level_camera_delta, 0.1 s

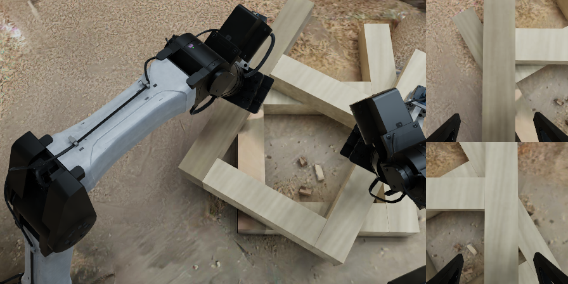R 271 707 249, 23 88 42, 86 2 -50, 84. L 27 704 385, 23 89 40, 86 0 -51, 85. Camera 859, -3 93 36, 100 3 0

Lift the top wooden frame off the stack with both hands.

R503505501501502497499 L510504507504502498499
